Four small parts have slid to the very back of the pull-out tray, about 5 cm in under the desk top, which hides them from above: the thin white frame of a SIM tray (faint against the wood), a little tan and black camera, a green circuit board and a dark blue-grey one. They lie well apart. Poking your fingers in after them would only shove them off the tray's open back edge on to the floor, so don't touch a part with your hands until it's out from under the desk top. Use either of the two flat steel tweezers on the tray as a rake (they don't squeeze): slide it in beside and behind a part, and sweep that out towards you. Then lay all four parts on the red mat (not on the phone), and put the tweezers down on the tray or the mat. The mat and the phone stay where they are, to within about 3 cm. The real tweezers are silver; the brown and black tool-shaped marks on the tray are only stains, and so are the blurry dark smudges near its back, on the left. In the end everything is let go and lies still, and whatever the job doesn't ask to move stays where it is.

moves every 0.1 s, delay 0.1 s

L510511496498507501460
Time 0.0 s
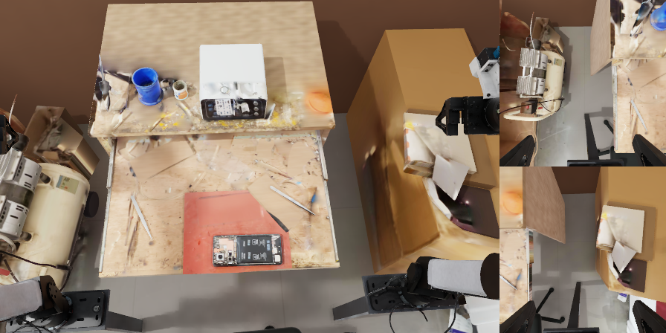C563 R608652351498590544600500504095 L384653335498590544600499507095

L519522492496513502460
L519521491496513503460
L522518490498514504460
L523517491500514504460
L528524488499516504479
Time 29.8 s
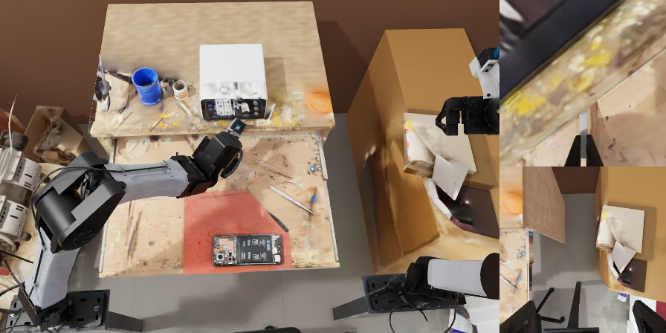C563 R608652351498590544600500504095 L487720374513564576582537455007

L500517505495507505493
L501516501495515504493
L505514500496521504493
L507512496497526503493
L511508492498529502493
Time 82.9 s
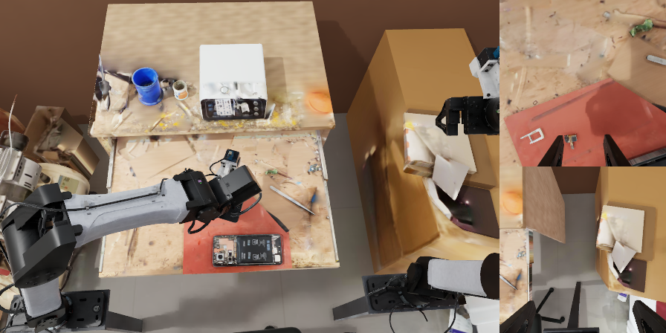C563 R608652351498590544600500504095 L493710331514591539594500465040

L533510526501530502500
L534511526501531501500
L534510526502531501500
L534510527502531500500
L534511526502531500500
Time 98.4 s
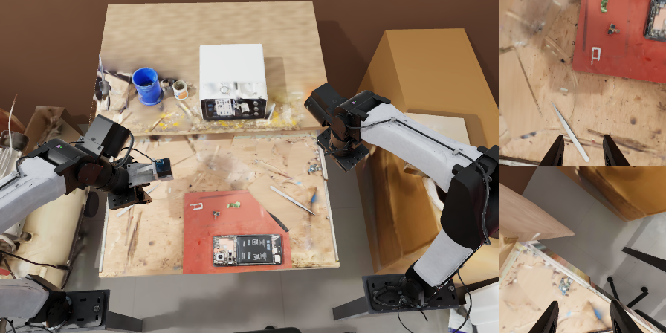C563 R559704356520596519560503420051 L444700328537592512521504402039

R483529504500520501500 L484489488499505497500
R487525503500518501500 L494491489499505497500
R490521502500516501500 L500493490499505497500
R491519501499514500500 L501493491499503497500
R492516500499511500500 L501493493500503497500
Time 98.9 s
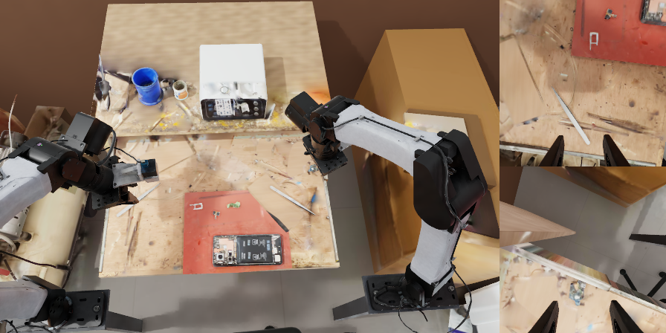C563 R553714358521597514542504409051 L440699327537592510519503402039

R494514499499507499500 L501493493500502496500
R497512498499504499500 L501493495500502497500
R498511498499502498500 L500495496
R500513497498502498500 L500498499
R501515496498501497500
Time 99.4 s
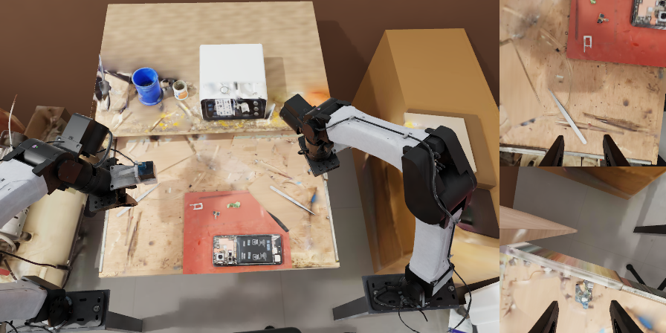C563 R551717359520597514537506407051 L440697325540591509517502401039

R502514495498501497500
R503512494497500496500 L501499502
R504510492497500496500 L501499502
R505509492496500496500 L500499502
R505508492497500496500
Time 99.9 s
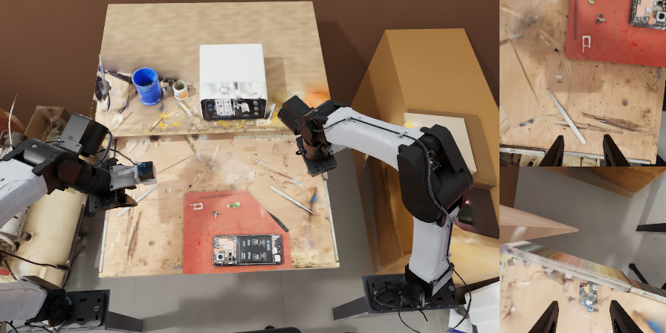C563 R550719360519597515536507407051 L440697325540591509516502401039

R506508492497500496500 L501499502
R506508492497500496500 L500499502
R506507493497500496500 L500499501
R505505495498500497500
R504502496498500497500
R504500497
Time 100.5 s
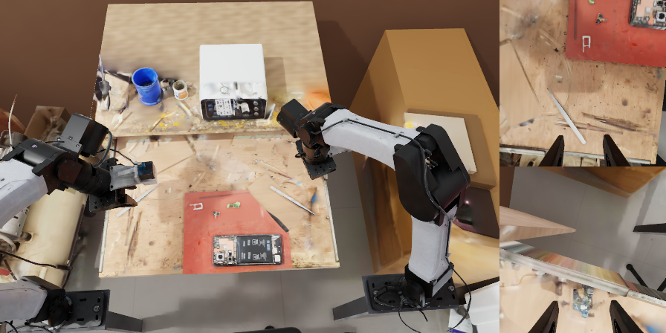C563 R550721358521597512536504407051 L440697325540591509516502401039

R503499499
R502498500
R501498502
R500498502
R499498503
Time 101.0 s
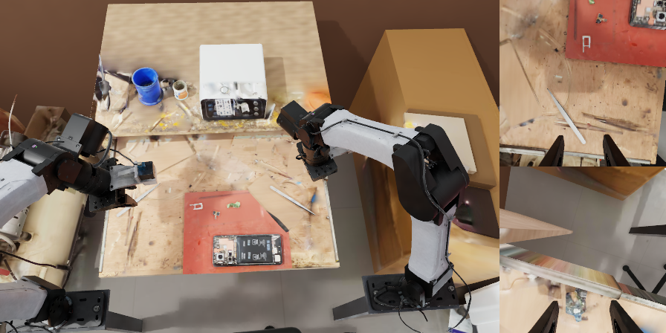C563 R551721357523597511536502407051 L440697325540591509516502401039

R499498503
R498498503
R499499502
hold
hold
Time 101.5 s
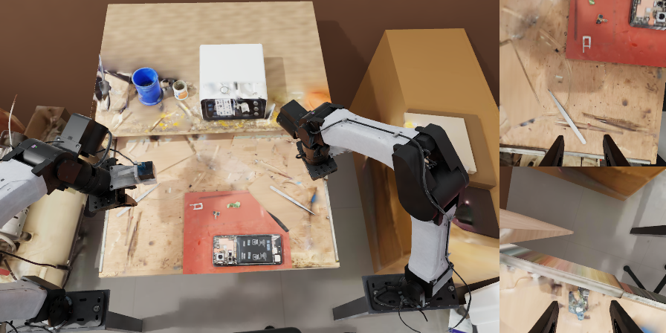C563 R551721357523597511536502407051 L440697325540591509516503401039

hold
R498503501
R496506502
R496507502
R496507502
R495505502
R495506502
R496507502
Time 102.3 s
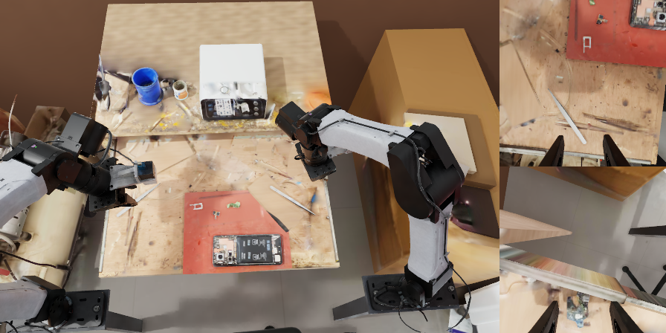C563 R551723357524597510536501407051 L440697325540591509516503401039

R497507501
R497507501502501501495
R497507501502501502495
R497507501
R497507501
